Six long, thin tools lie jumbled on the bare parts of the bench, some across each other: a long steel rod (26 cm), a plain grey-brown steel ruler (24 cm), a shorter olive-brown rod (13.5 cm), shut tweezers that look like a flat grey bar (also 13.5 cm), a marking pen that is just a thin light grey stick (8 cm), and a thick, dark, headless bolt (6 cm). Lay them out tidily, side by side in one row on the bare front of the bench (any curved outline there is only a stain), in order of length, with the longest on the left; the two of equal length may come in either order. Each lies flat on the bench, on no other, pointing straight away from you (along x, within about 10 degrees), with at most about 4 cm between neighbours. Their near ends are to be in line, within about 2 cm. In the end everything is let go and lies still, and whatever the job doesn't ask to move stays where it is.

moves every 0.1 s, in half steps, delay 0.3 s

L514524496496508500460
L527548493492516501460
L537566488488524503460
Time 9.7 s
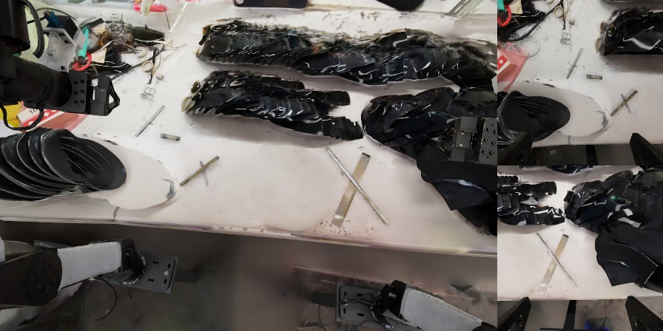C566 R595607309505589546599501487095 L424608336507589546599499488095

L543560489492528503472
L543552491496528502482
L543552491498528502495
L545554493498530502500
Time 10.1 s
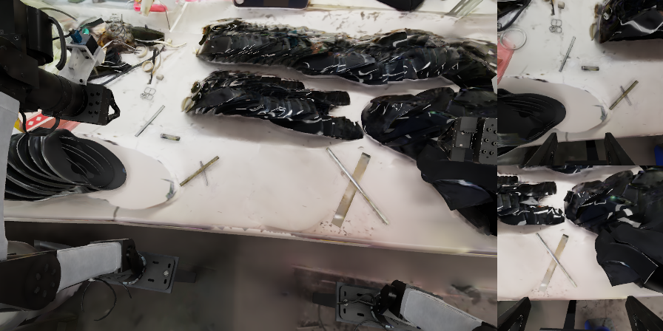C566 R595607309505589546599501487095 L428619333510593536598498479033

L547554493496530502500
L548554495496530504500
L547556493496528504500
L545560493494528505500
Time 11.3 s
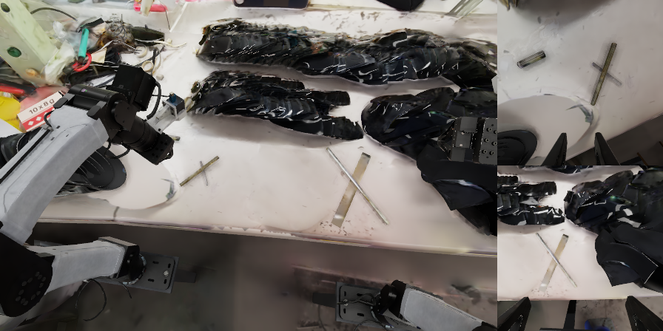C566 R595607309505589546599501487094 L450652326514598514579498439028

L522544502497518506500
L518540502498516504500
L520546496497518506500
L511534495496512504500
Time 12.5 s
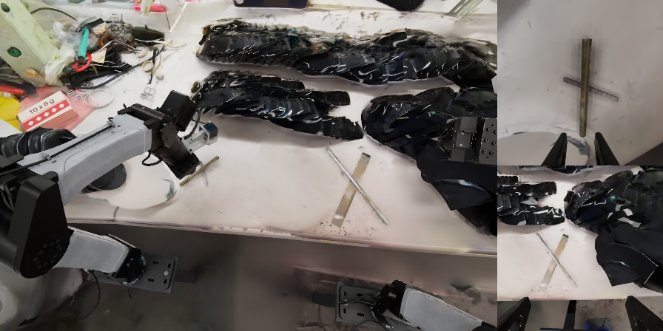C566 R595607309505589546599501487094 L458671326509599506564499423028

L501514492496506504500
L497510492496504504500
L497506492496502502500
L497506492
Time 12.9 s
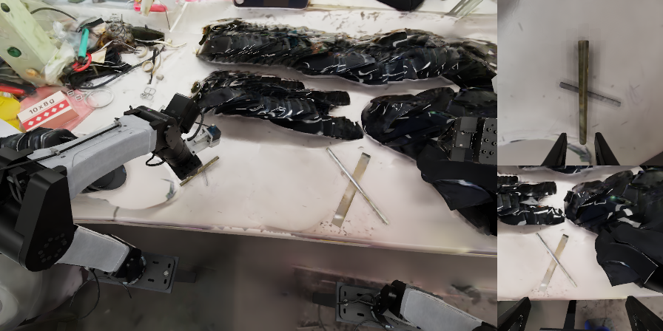C566 R595607309505589546599501487094 L459673326508600506562499421028

L497506490494502503500
L495506491494502503500
L495506491494502503500
L497504492
L497502494
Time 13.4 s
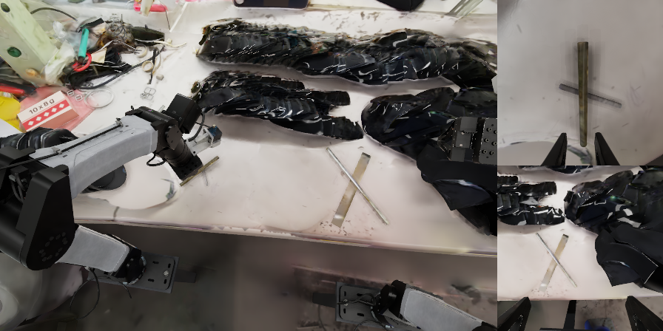C566 R595607309505589546599501487094 L459673326508600506561500421028

L498500496
L500500496
hold
hold
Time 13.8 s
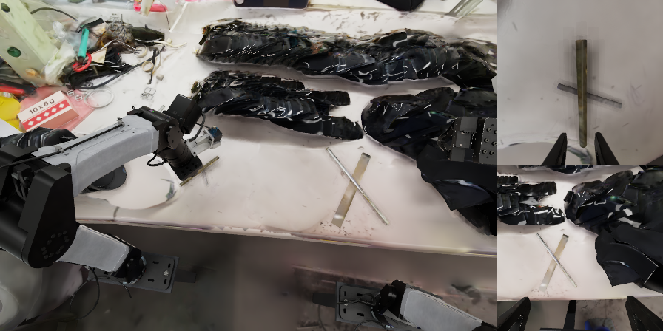C566 R595607309505589546599501487094 L459674325507600505561499420028

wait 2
L498514496500496500500
L491532493502492500500
L493544493502492500500
L496544502502492500500
L504528516506494497500
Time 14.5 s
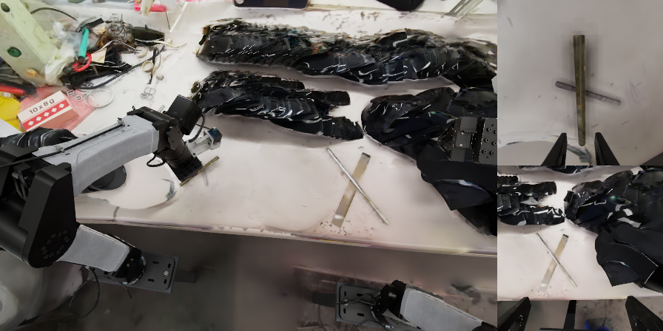C566 R595607309505589546599501487094 L458676324507600503561498421028

L506516519508496497500
L506510513508496497500
L503506512506496497500
L501504508504496498500
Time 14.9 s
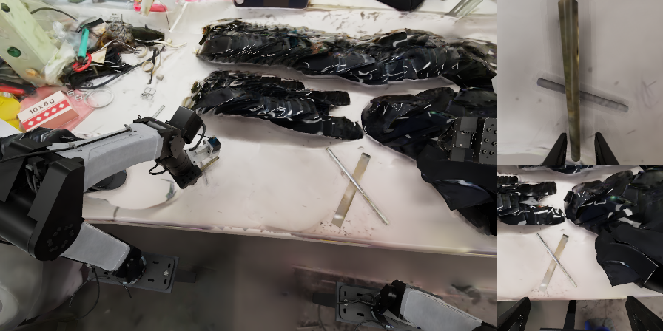C566 R595607309505589546599501487094 L457681322506600501562497421028

L501502508
L501502506
L501502506
L500502504
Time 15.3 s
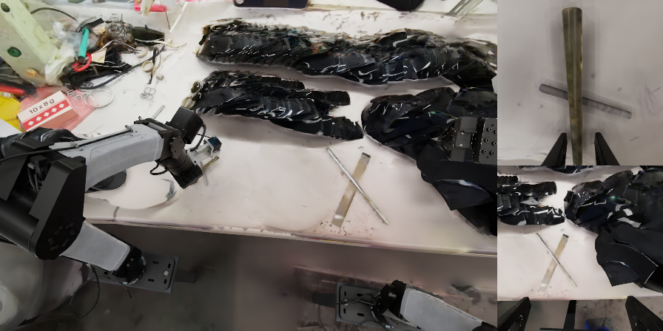C566 R595607309505589546599501487094 L458682323506600502562498421028

L500500502502498500479
L500500502502498500479
L500500502500498500490
hold
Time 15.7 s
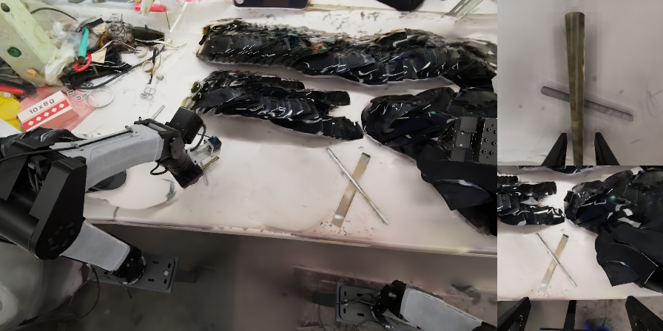C566 R595607309505589546599501487094 L458682323507600503562498422023

hold
hold
L500480500500500500490
L500462500500500500490
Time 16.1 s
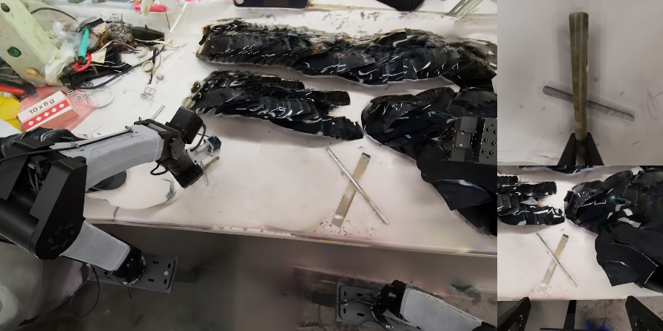C566 R595607309505589546599501487094 L458682323507600504563498422010

L500462502502500500491
L503466506
L503472506
L503478506
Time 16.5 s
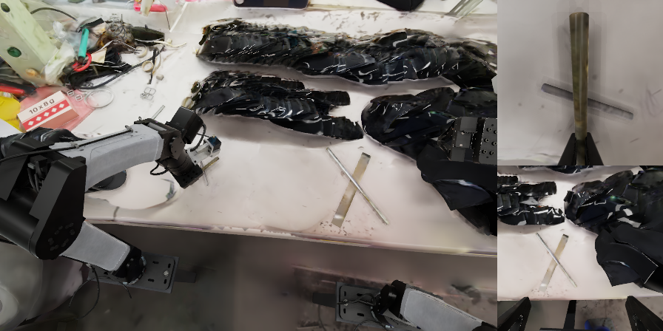C566 R595607309505589546599501487094 L458682323506600502563498422009

L503478508
L505478509
L505480509
L503488508
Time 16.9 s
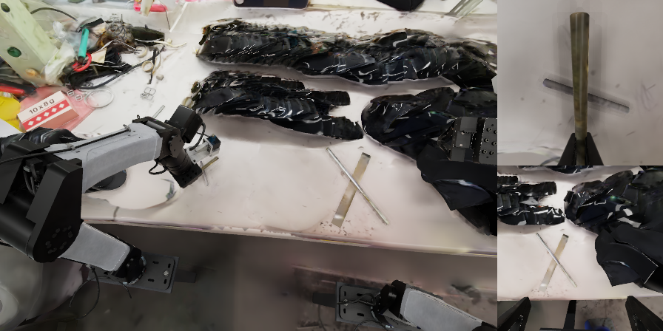C566 R595607309505589546599501487094 L458680322506600502563498423009

L500496502
hold
hold
hold
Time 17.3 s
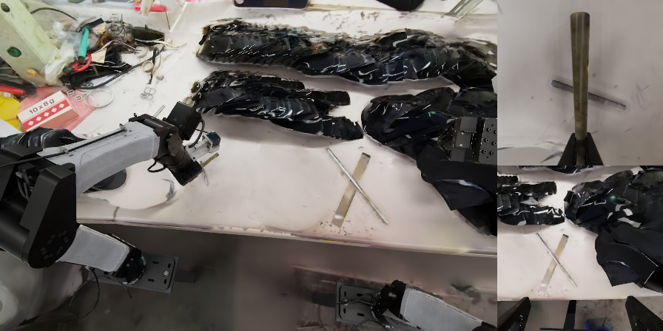C566 R595607309505589546599501487094 L458678324507600505563499423009

hold
L500482502
L500464502
L519456494500488500491
L538460482498476500491
L554476466494462503491
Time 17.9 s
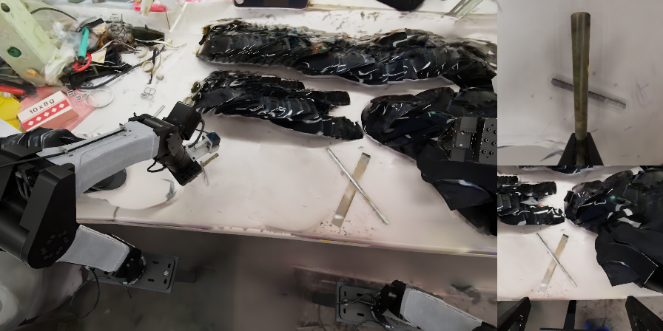C566 R595607309505589546599501487094 L458677324507600504563499423009

L562486459490454503491
L564492461490446503491
L564498465491442505491
L563508467491440505491
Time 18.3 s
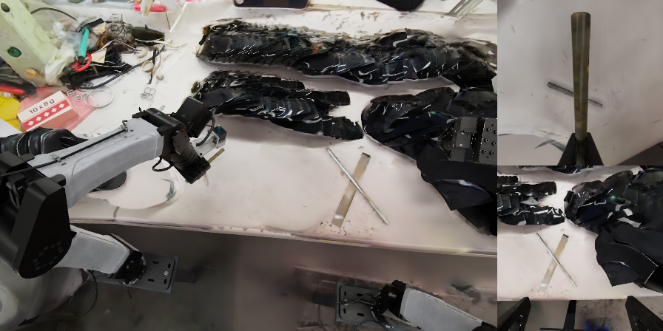C566 R595607309505589546599501487094 L467670321508600506571499430009

L561512467489440507491
L561514467491438507491
L563514469491438507491
L563520467491440505491
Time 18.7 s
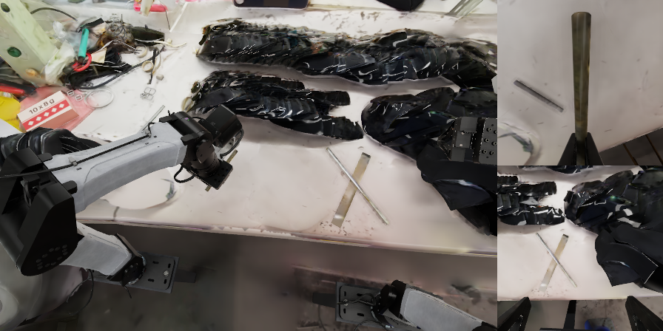C566 R595607309505589546599501487094 L479668315507600504586496449009

L561524467491440507491
L553538470491440507491
L545548475491444507491
L526546483492456505491
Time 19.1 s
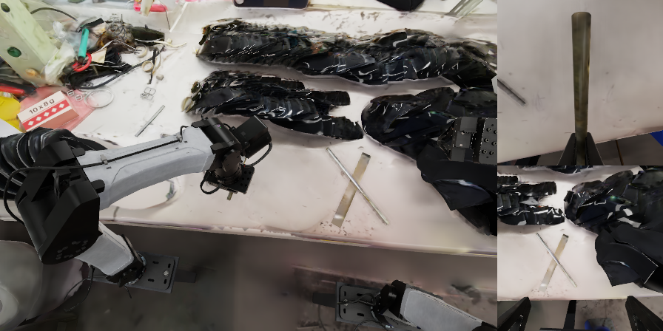C566 R595607309505589546599501487094 L491668310506600502596495473009

L515546492494470503491
L508544497498482500491
L504548498498490502491
L497554494496496504491
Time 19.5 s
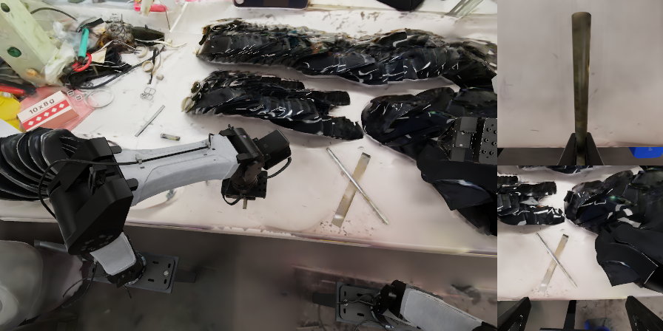C566 R595607309505589546599501487094 L497673307503600500600497494009

L493548493495498507491
L493544493495500507491
L493542491497500506491
L491544491495500507491
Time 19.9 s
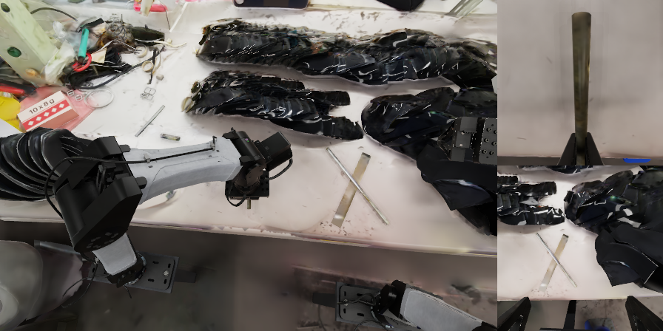C566 R595607309505589546599501487094 L498676308505600501600495498009

L489542489495500507491
L489540489495500507491
L489540489495500507491
L489536489495502507491
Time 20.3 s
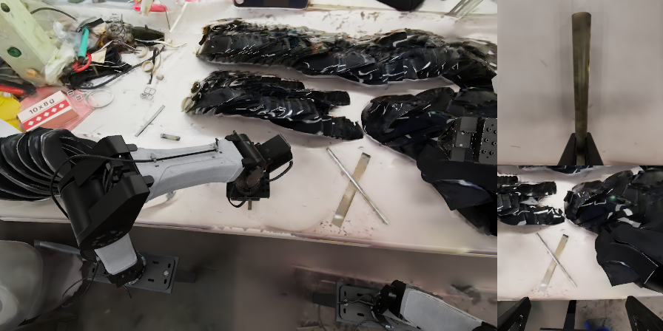C566 R595607309505589546599501487094 L499679308505600502600495499009

L489534489495502507491
L487530489495502507491
L487528489495502507491
L487528489495502507491
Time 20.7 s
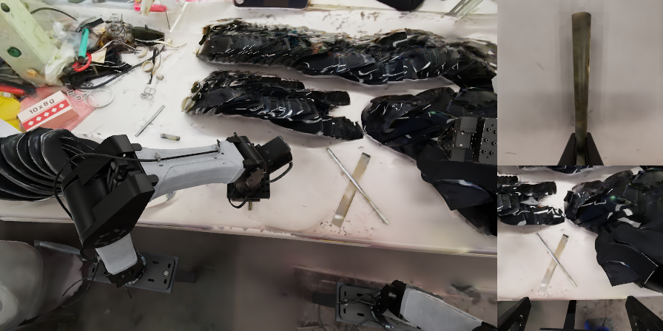C566 R595607309505589546599501487094 L499680308505600502600495499009

L487528487495502507491
L487524489495502507491
L493514493
L498506496
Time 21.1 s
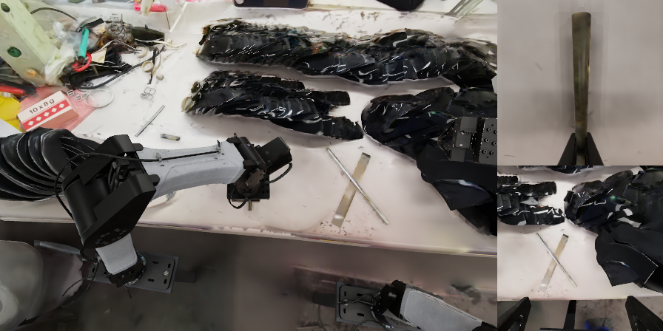C566 R595607309505589546599501487094 L498682308504600501600496499009

L498506496
L498506496
L498506498
L498506496
L498500498498500502514
L498494498498500502510
L496470496500500502508
L492444497
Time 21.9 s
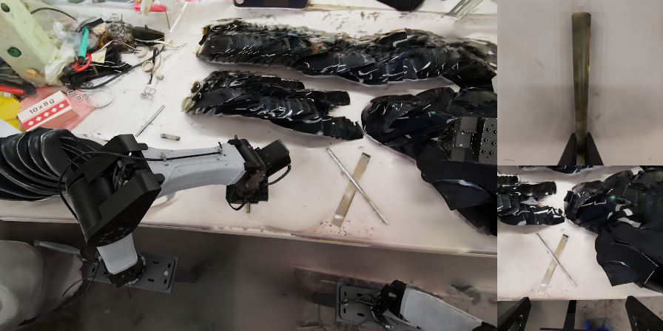C566 R595607309505589546599501487094 L498683307503600500600497499010

L484424504500496504500
L482406516502490500500
L457420531504482498500
L434442544504476498500
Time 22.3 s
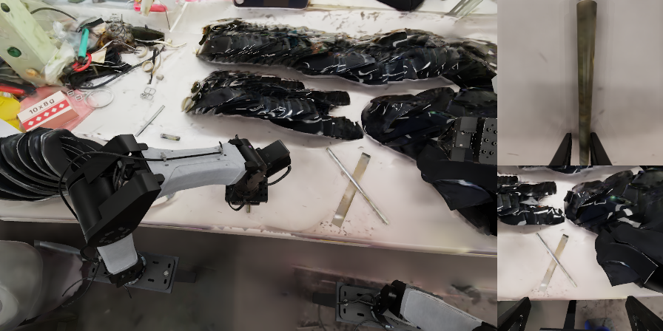C566 R595607309505589546599501487094 L497681306501600498600499498019

L419464551504474498505
L415480548502474500505
L419482545504476500500
L425480549506478497500
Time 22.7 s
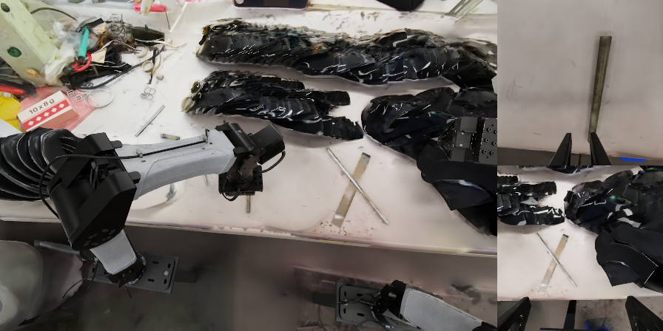C566 R595607309505589546599501487094 L490674312502600499600498508021

L452478538506486495500
L458478537508488495500
L462482535508488495500
L458484535508486495500
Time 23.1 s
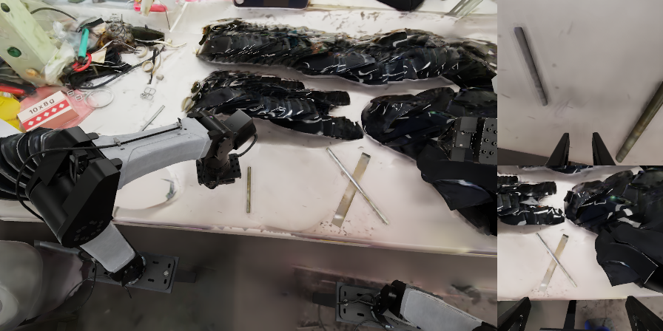C566 R595607309505589546599501487094 L478675317500600497598501520024

L469480530509490495500
L479480527509492495500
L483482524509494495500
L479484525509492495500
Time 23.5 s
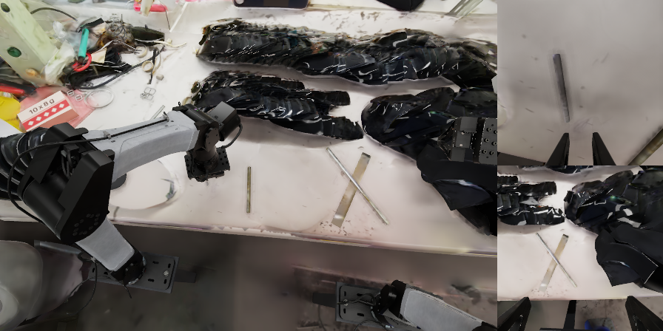C566 R595607309505589546599501487094 L471676322500600496596501527024

L478486523508492497500
L482484522508492497500
L484484522510492497500
L484486522508492497500
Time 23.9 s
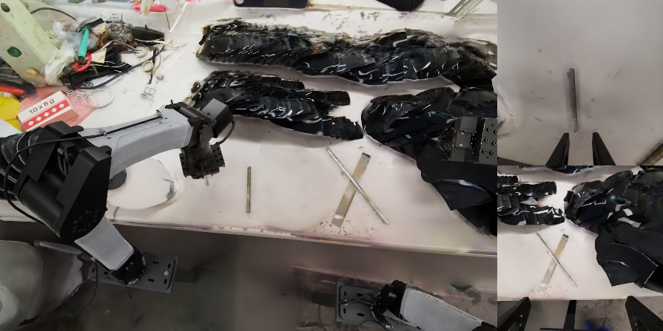C566 R595607309505589546599501487094 L469677323501600497596500529024

L482488520508494497500
L488486517508496497500
L491486513508496497500
L495484511508498497500
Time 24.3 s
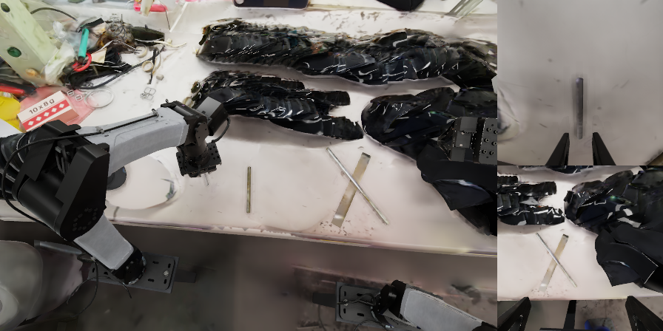C566 R595607309505589546599501487094 L467678325501600497595500533024

L495482511506498497500
L495480511506498497500
L495480511506496497500
L497480510506496497500
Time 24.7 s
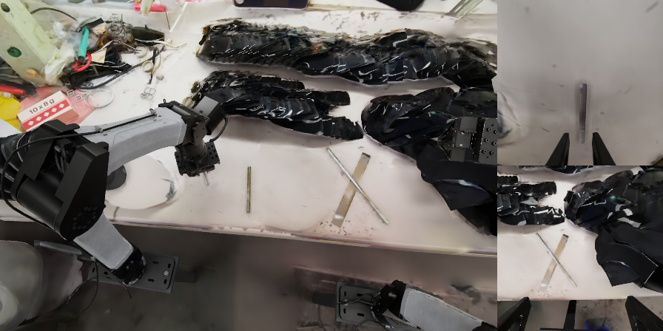C566 R595607309505589546599501487094 L466678326501600498594499533024

L499482508506498497500
L500488504
L500494502
hold
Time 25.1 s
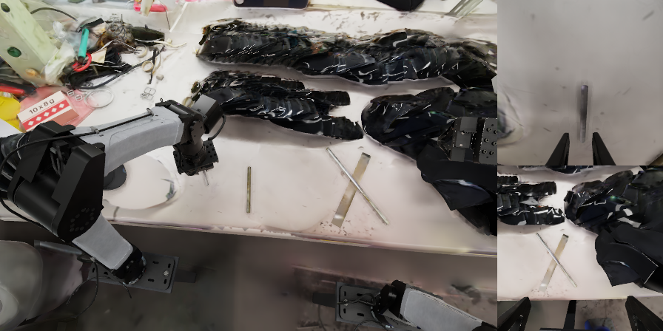C566 R595607309505589546599501487094 L465677326502600499594498534024

hold
hold
R491526505498492500460 L500518504
R481552508498486500460 L502538504
R473572511498478500460 L502548504
